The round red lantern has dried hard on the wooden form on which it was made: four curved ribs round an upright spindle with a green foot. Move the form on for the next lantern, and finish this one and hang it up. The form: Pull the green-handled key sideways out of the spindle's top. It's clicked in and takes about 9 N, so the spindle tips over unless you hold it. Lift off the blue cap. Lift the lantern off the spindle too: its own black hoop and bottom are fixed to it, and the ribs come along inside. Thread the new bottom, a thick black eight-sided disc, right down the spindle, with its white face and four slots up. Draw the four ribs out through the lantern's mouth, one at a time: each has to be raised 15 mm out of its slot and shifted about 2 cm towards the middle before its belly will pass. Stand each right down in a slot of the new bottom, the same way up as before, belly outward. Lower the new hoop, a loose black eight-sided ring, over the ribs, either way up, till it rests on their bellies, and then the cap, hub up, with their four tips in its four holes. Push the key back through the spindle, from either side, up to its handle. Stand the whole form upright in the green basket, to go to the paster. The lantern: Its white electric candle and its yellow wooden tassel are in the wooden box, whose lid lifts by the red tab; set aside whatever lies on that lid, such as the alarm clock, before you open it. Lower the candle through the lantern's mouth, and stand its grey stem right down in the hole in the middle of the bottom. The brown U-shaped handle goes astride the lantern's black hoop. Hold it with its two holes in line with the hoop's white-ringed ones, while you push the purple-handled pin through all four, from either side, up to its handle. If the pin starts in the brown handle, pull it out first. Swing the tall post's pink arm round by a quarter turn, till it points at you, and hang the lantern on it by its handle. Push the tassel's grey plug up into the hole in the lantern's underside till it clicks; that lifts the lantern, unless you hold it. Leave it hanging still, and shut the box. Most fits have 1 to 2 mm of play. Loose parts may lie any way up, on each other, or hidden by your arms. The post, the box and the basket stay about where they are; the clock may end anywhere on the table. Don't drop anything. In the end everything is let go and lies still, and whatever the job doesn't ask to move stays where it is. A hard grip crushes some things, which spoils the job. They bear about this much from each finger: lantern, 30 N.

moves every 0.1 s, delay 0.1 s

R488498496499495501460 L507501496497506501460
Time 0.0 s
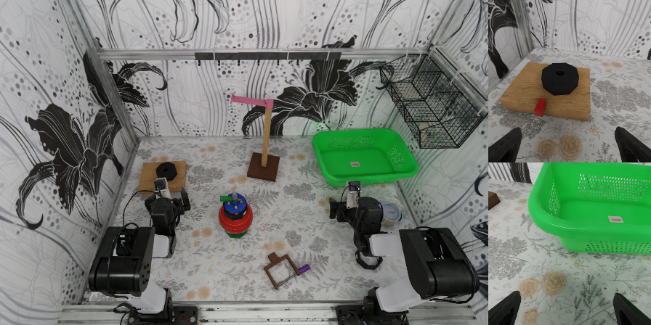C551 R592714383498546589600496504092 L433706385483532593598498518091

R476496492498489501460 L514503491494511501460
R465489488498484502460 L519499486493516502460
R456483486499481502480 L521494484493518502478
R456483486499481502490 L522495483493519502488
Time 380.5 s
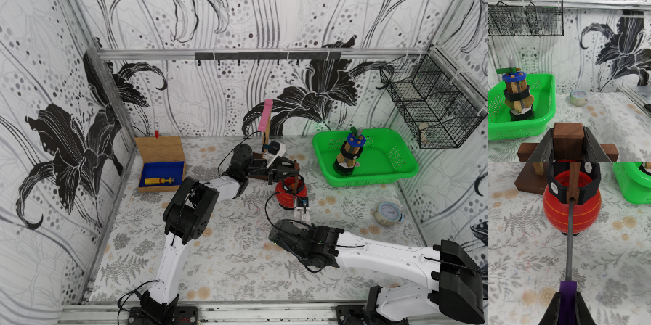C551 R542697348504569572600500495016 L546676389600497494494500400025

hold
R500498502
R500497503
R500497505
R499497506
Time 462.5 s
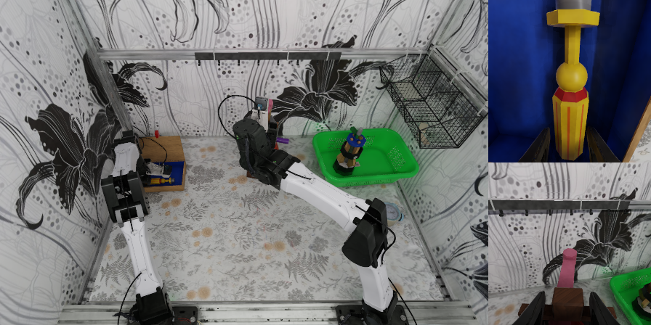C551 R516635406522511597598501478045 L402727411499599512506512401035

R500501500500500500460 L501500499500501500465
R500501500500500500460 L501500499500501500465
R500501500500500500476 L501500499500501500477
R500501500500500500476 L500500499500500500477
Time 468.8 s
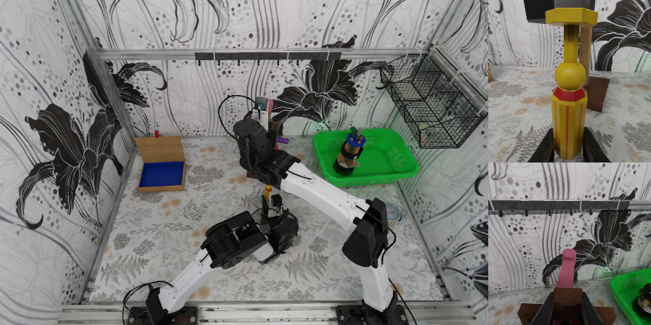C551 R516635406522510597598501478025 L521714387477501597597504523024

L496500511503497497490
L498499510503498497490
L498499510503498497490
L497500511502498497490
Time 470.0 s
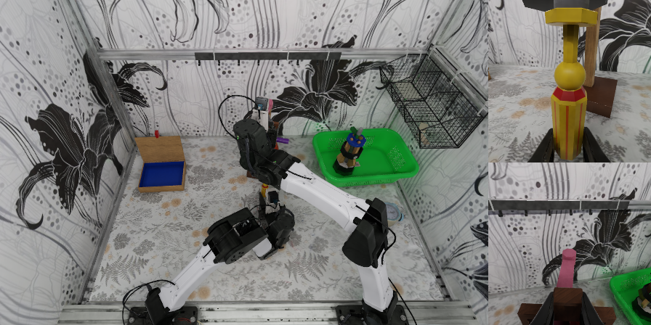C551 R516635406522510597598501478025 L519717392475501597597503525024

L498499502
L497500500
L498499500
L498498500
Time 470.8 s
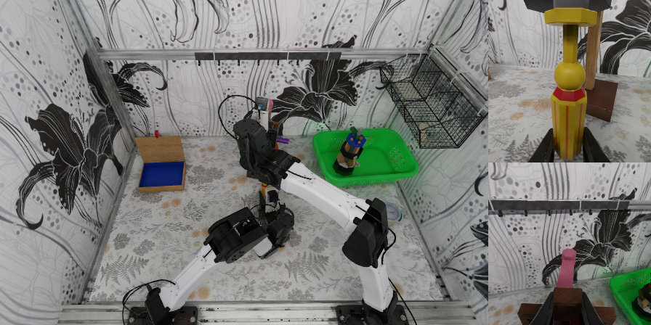C551 R516635406522510597598501478025 L519716392474500597597501526024

hold
hold
L500507500497500499490
L500514500493500499490
L499517502491500498490
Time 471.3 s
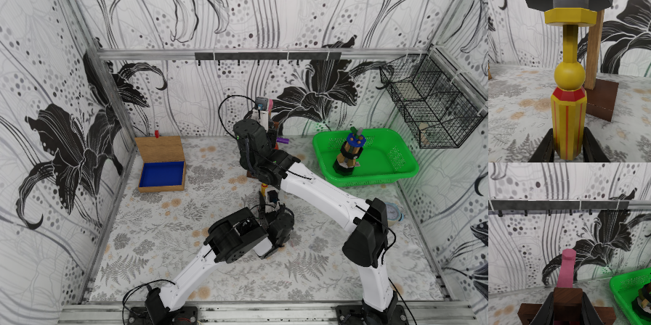C551 R516635406522510597598501478025 L519717392474501596596501526024

L499513504491500498490
L500503511494501497490
L500496516497502497490
L499495518498502498490
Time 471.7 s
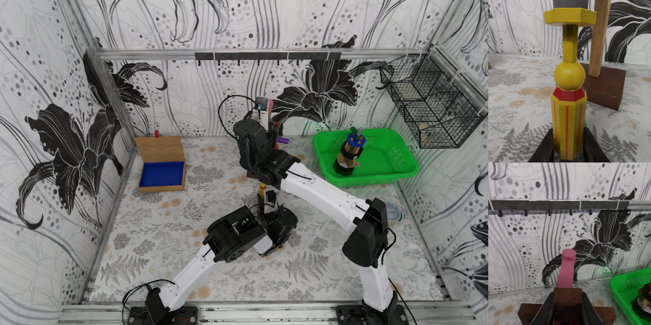C551 R516635406522510597598501478025 L518722394472507596596502528024

L499494519499503498490
L501493519499503499490
L502495517499503499490
L503497512499503500490
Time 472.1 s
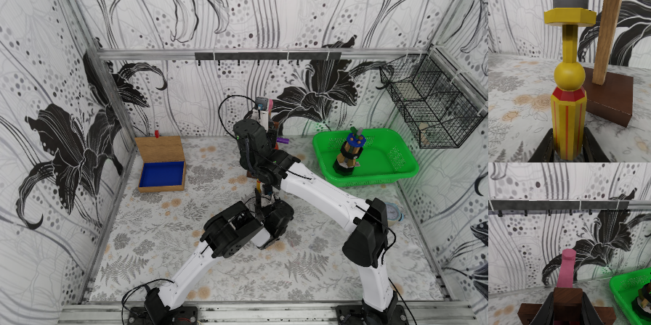C551 R516635406522510597598501478025 L515721400471508595596500529024

L503499510499503501490
L502500508499503502490
L503500507500503501490
L502499506
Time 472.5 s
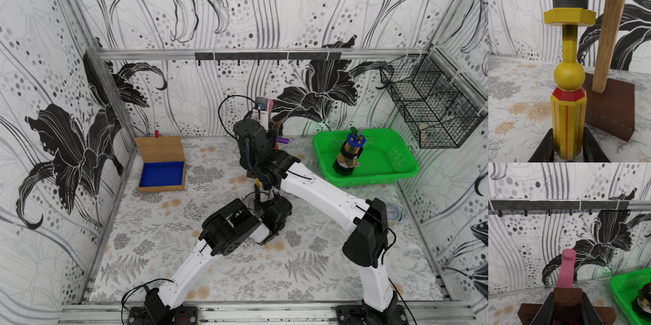C551 R516635406522510597598501478025 L515719404472508596596500528024

L503498504501502501490
L504496504502502501490
L504494504502502501490
L503495504502502500490
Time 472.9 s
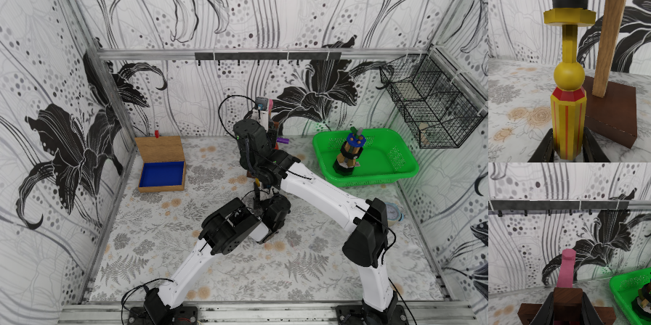C551 R516635406522510597597501478025 L515718405472507596596501528024

L502495504502502500490
L502497503
L503499502
L504501501
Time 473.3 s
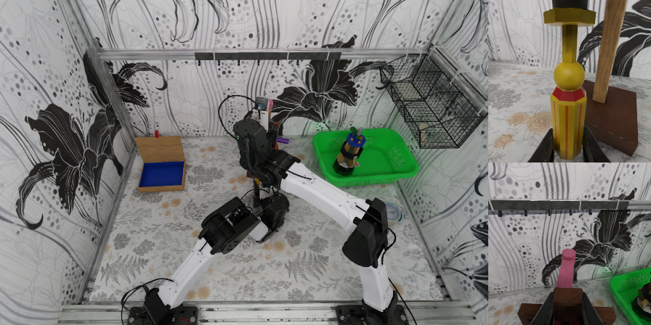C551 R516635406522510597597501478025 L514717405471504596596500529024

L504502501
L504502501
L504502501
L503501500
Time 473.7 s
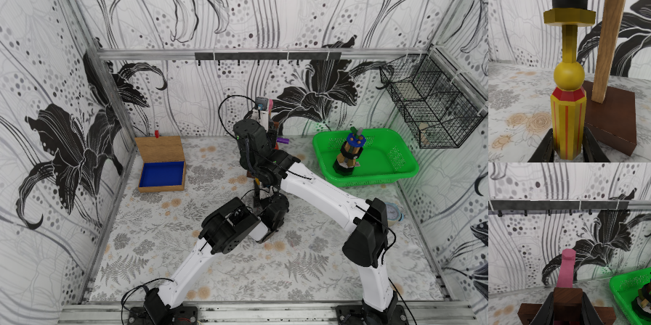C551 R516635406522510597597501478025 L515717406473505596596501527024

L502500500
hold
hold
hold
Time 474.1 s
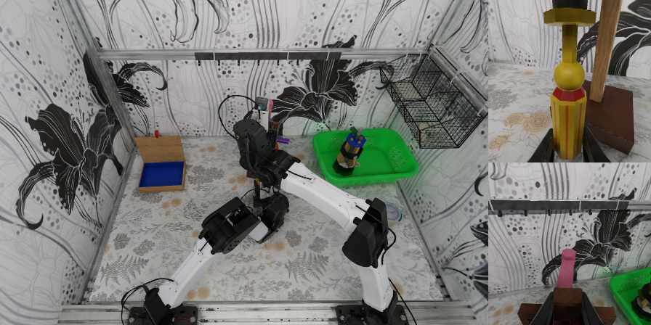C551 R516635406522510597597501478025 L515717406474505596596501526024

L500499499
L501498497
L501498496
L500498495
L500497495
L499497494
L499497494
L498497495
L498497495
L498497495
L498497495
L498496496
L499494497
L499493499
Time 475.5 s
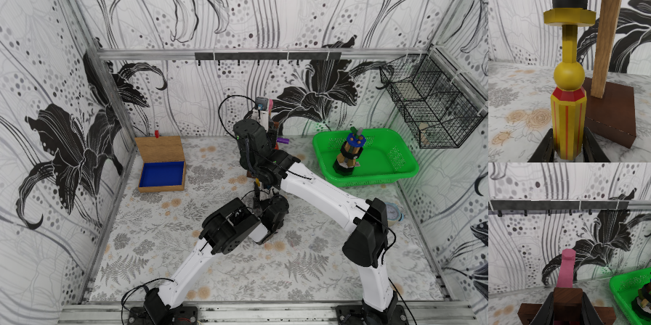C551 R516635406522510597597501478025 L515718405474505596596502526024

L499492500
L500492500
L500493501
L500496500
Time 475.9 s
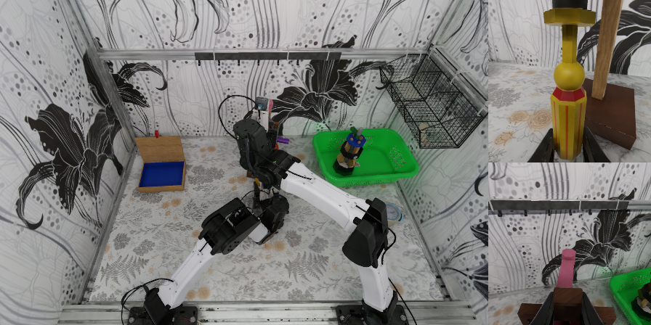C551 R516635406522510597597501478025 L514717404473505596596501527024

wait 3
L501501500
L502501500
L502501499
L503500499
L503501499
L503501500
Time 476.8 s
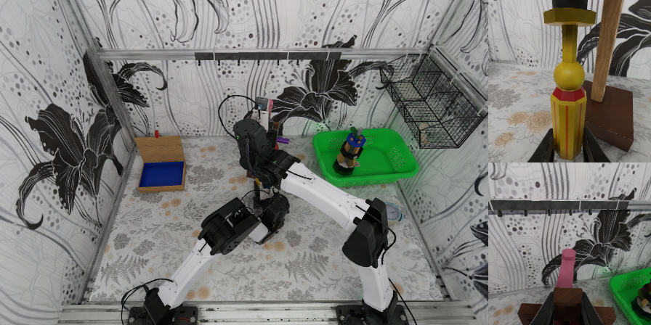C551 R516635406522510597597501478025 L515716404473504596596500527024

L502501500
hold
hold
hold
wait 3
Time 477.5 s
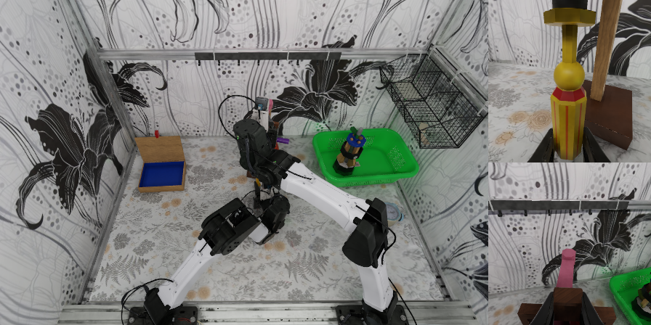C551 R516635406522510597597501478025 L515717404473505596596501527024

hold
hold
hold
hold
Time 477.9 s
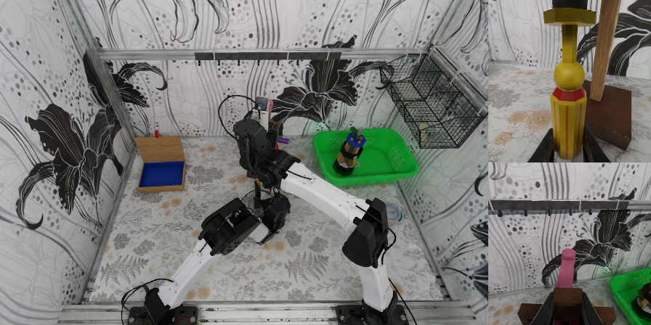C551 R516635406522510597597501478025 L515716404473505596596501527024

L500499501501501500490
L501497500
L500496501502501500490
L500495501
L501493501
L501492501503501499490
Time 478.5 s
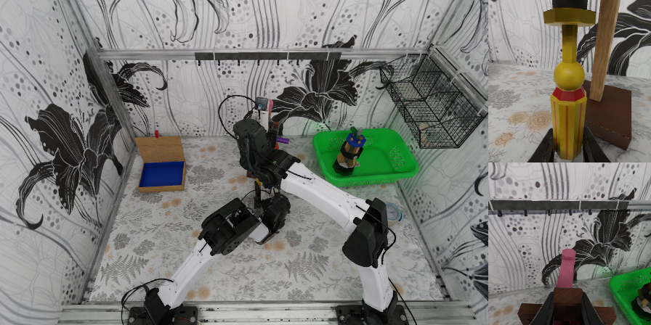C551 R516635406522510597597501478025 L515716404473505596596502527024

L501492501504501499490
L501491501504501499490
L501492501504500498490
L500493501503500498490
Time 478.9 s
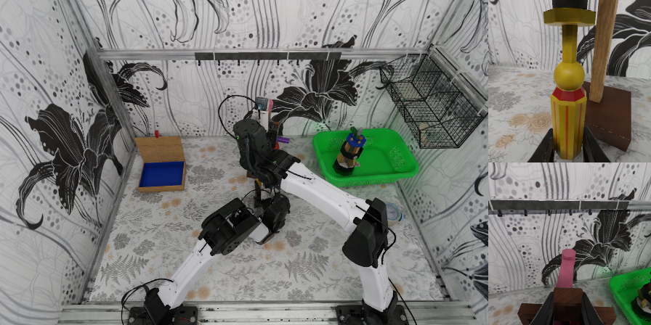C551 R516635406522510597597501478025 L515716404473504596596503527024

L500493501503500498490
L500493500503500498490
L500493501503500498490
L500493501503500497490
L500494501503500497490
L500494501503500497490
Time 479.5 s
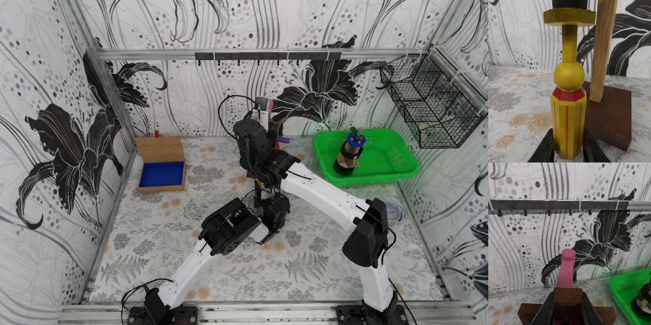C551 R516635406522510597597501478025 L515716404473504596596504527024

L501494500503501497490
L501494500503501498490
L501494500503501498490
L501495500502500498490
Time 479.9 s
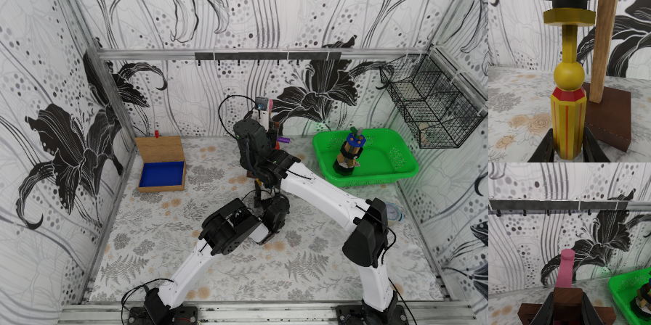C551 R516635406523510597597500477025 L515715404473503596596503527024

L501495500
L501496501
L501496501
L501496501
L501496500
L501496501
L501497501
L500497501
L501497500
L501497500
L501497500
L501501500499500498490
L501506499498500498490
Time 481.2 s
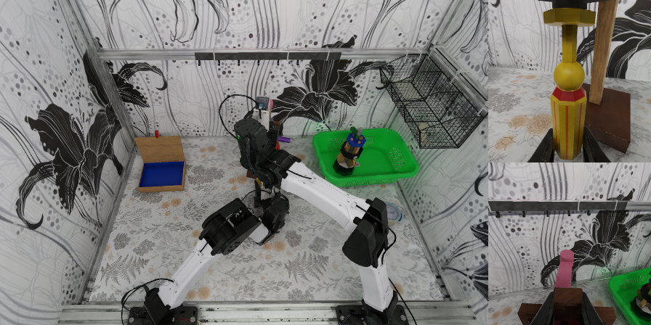C551 R517635407523510597597501477025 L515715404473502596596502527024

L501506499
L502508499496500500490
L502510498495500501490
L501510499495500502490
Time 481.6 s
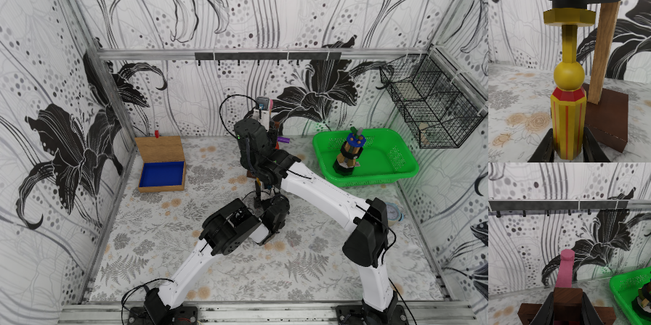C551 R516635407522510597597502477025 L516715404473503596596497527024

L500511498494500503490
L500511498494500504490
L499509500495500506490
L498506501496500507490
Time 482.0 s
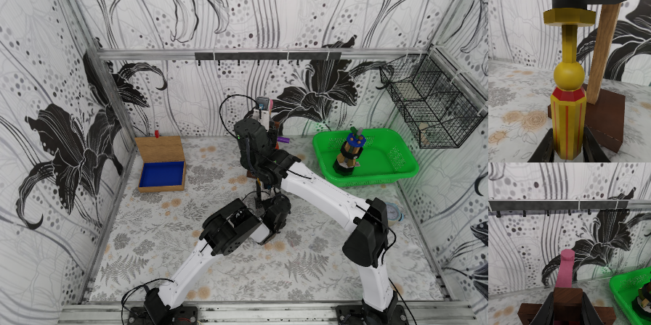C551 R516635407522510597597502477025 L517715404474503596596494527024

L497505502496500507490
L497504502497500507490
L498504501497500506490
L499504501497500505490
